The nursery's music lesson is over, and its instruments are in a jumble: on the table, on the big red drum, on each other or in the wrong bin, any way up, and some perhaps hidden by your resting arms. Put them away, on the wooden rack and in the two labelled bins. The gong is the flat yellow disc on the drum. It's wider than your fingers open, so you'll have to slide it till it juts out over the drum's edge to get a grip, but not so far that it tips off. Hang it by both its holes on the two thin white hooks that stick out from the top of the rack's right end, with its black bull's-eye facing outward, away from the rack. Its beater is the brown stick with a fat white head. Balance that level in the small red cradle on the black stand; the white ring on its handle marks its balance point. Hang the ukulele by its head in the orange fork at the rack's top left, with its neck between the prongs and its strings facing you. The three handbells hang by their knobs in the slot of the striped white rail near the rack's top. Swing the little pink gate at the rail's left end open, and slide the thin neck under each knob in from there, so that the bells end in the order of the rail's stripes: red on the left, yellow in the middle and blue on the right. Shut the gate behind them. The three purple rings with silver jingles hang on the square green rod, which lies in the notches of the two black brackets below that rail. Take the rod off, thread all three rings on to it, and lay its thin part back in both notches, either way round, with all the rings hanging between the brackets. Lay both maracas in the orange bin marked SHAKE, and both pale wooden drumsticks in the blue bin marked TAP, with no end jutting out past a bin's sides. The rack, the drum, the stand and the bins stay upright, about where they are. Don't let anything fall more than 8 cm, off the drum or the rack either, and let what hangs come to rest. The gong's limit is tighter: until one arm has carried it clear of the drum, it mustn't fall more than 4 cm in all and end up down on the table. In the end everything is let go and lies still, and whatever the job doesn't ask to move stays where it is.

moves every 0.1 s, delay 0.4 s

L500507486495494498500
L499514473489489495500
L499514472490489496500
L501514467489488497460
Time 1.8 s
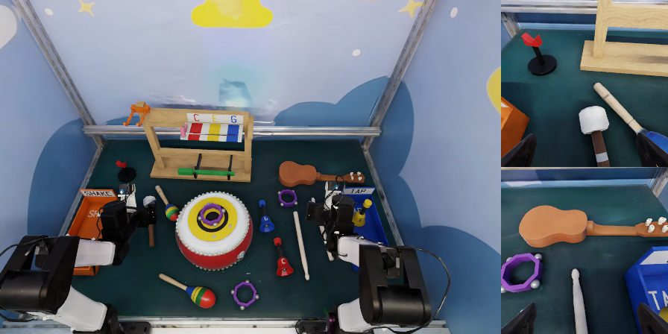C551 R567704379503553584600499497095 L411706381496545589600500504095

L504516464488488498460
L507516461487489498468
L503514466489489499488
L502514472489490500494
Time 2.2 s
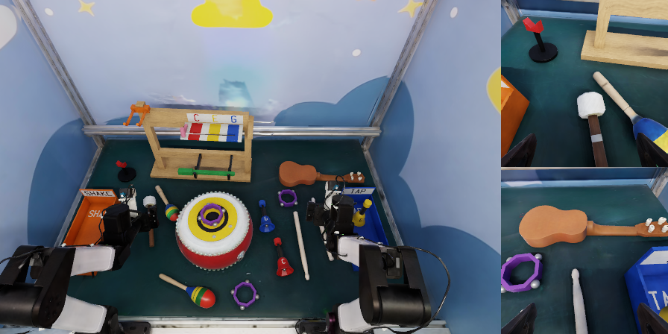C551 R567704379503553584600499497095 L412708375493550586600498509086

L503514476490492502500
L504511480491494502500
L503506486494494502500
L501502490496495502500
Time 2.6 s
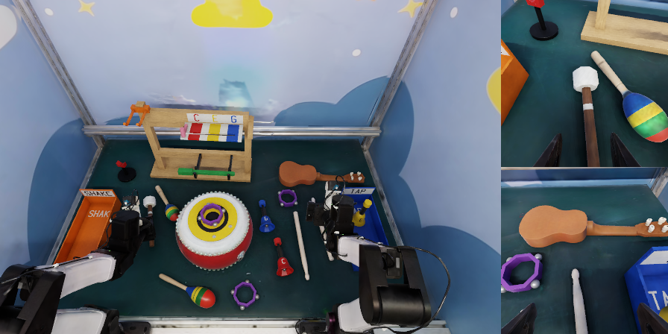C551 R567704379503553584600499497095 L416710366490558581599496515046

L500498498498495502500
L500494504500495501500
L501491509501496501500
L501493510501496501500
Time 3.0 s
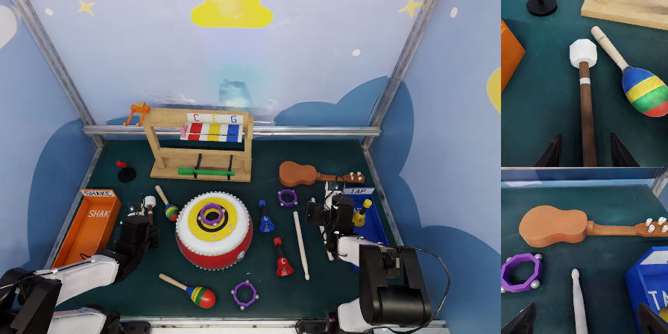C551 R567704379503553584600499497095 L419714361487565575598499518046

L499495507501497501500
L498496504501497501500
L498496503
L498496503
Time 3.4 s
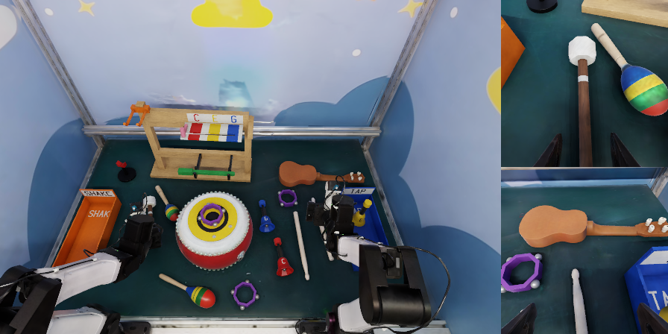C551 R567704379503553584600499497095 L420713361485566574598500520046

L498496503
L498496503
L499496503
L500497502
hold
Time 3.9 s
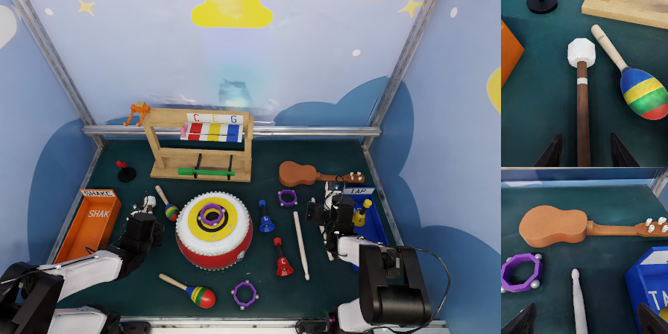C551 R567704379503553584600499497095 L420713361484566573598500521046

hold
hold
hold
hold
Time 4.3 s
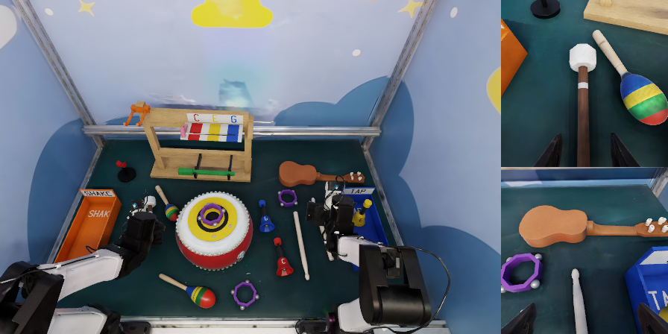C551 R567704379503553584600499497095 L420712362483565574597500522046

hold
L499502509502501499500
L499504519504501499500
L497508523504501499500
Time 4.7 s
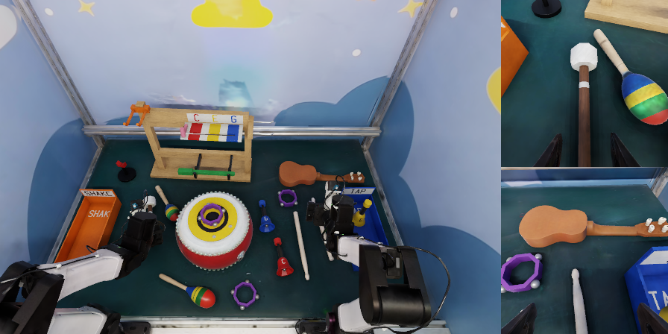C551 R567704379503553584600499497095 L420712362482565574597501523046

L497506524504501498500
L498502521505502498500
L500500519505502498500
L500501515504502498500
L500501513503502498500
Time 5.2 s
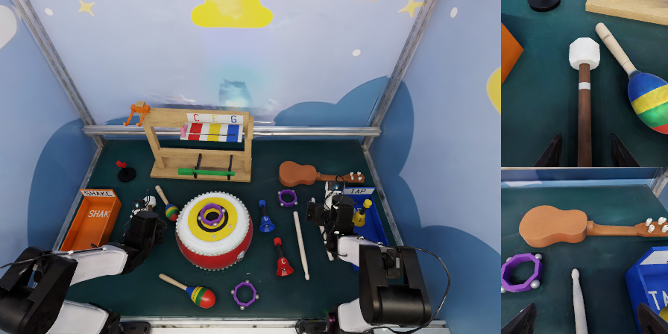C551 R567704379503553584600499497095 L419717365481566572597502523046

L500499511503502499500
L499500509502502499500
L499502508
L498504508
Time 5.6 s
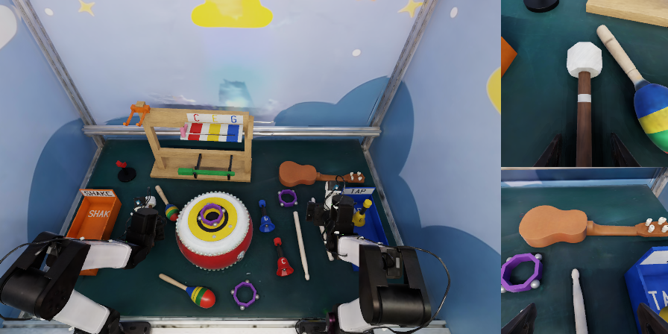C551 R567704379503553584600499497095 L419719369481566573597502524046

L498504507501501499500
L499501506
L500497506
L500497504
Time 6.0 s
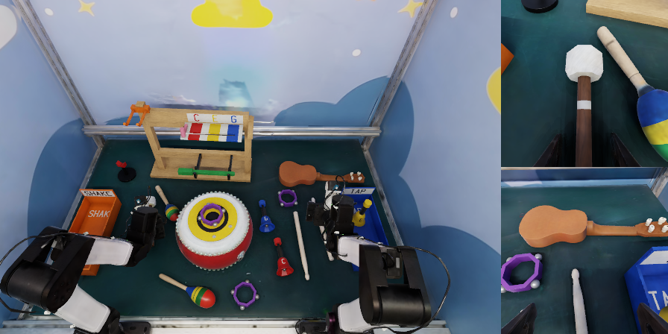C551 R567704379503553584600499497095 L418721371481566573597501524046

L500498504
L499498503
L500499502
hold
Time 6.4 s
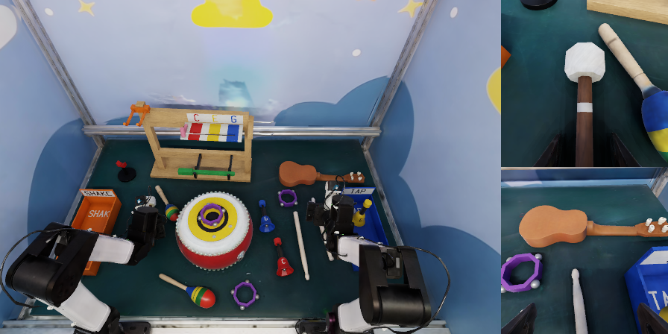C551 R567704379503553584600499497095 L418722371481566573597502524046

hold
hold
L499502498
L499502498
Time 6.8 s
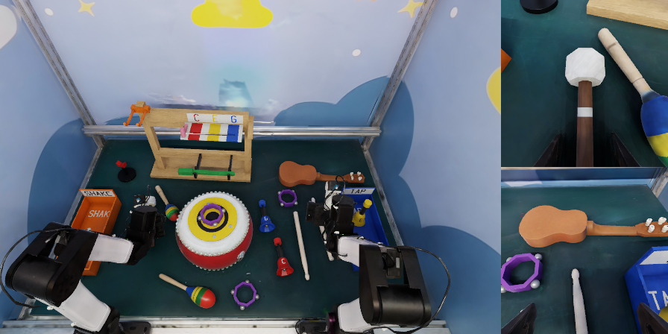C551 R567704379503553584600499497095 L418721372482565574597500524046

L499502498
L499502498
L499502498
L499502498
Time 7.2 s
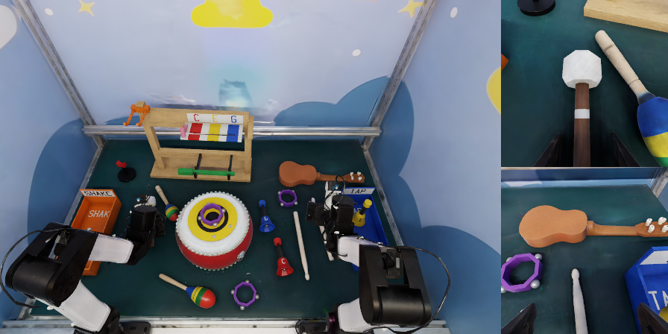C551 R567704379503553584600499497095 L418721373483565574597500523046

L499502498499500500460
L499502498499500500460
L499501498499500500475
L500501498499500500488
L500501499499500500488
L500501498499500500488
L500494496497501501490
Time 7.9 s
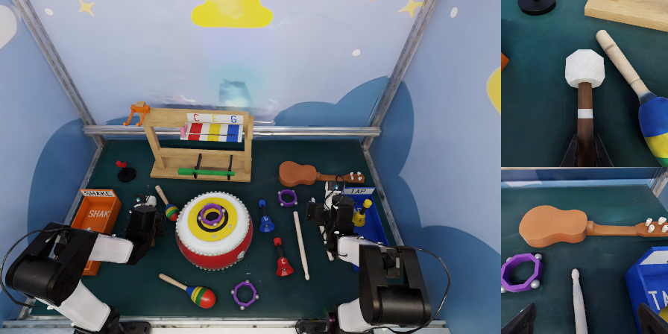C551 R567704379503553584600499497095 L418721373483565574597500523013

L500486493495501501490
L501478495494504502490
L503471500495506502490
L496466519495510502490
L488466531493512503490
L481469538494512502490
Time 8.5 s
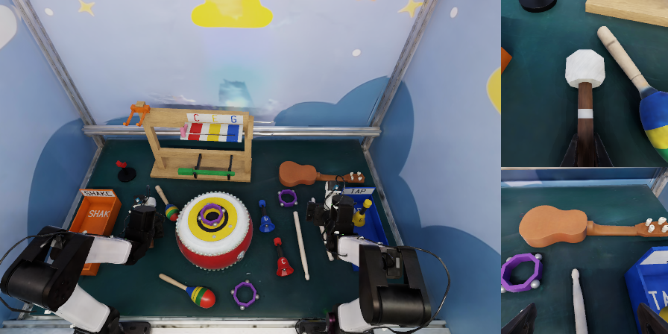C551 R567704379503553584600499497095 L418720371482566573597501523013

L483474536495512502490
L486482531494512501490
L493489521495510501490
L492485524498510500490
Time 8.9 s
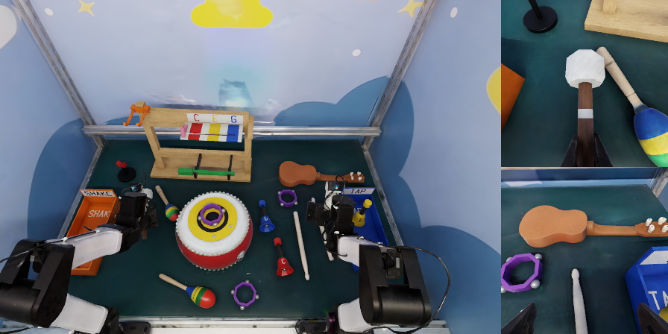C551 R567704379503553584600499497095 L414710377485570570599504517013

L489482528499510500490
L482478536500510500490
L488480529502508500490
L489480528502510500490
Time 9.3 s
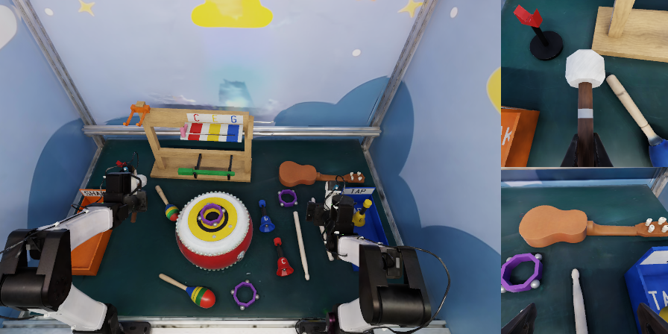C551 R567704379503553584600499497095 L407705386490573567599506509013

L489482528502511500490
L482478536503512500490
L477477539504512499490
L478479538504514499490
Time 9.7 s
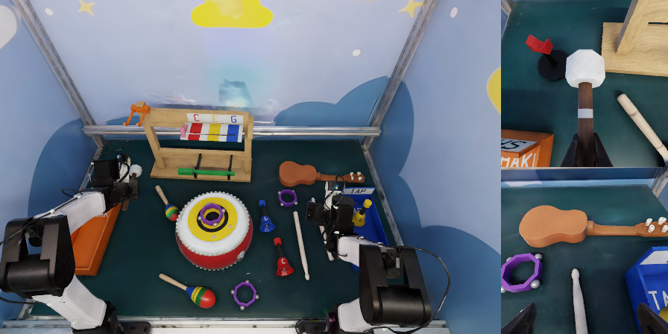C551 R567704379503553584600499497095 L401701394493574567600506504013

L481482535504514499490
L490487524503512499490
L493492520503511498490
L495495518503511497490
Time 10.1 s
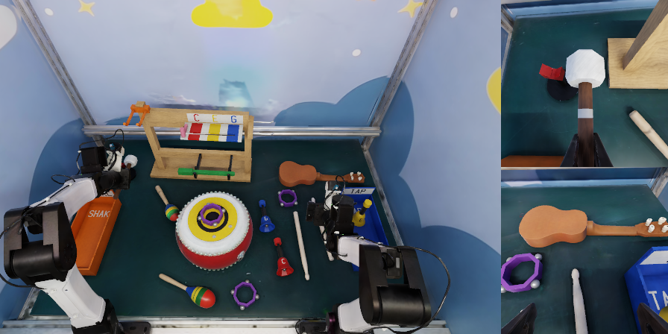C551 R567704379503553584600499497095 L393697404499573568600506496013

L492495520503510497490
L492495518503509498490
L495493516504508498490
L498491514504507498490
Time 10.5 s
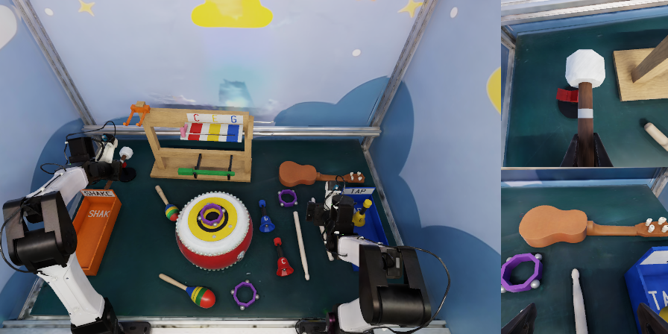C551 R567704379503553584600499497095 L387696411506573568599504487013

L498492513504506498490
L497493512503505498490
L496495511503504498490
L496496510503503498490
